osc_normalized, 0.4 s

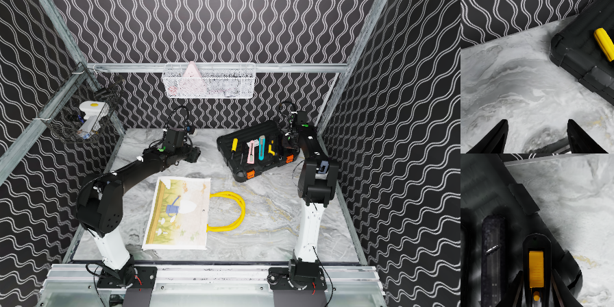R 567 -358 96, 50 -6 -86, -14 -99 -1, 27. L 481 107 152, 69 -28 -67, -38 -92 0, 59. Camera -120 -68 882, 62 1 -78, 1 -100 0

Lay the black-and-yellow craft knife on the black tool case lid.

[0.000, 0.009, 0.005, 0.004, 0.007, 0.000, 0.12, 0.000, 0.000, 0.000, 0.000, 0.000, 0.000, -0.29]
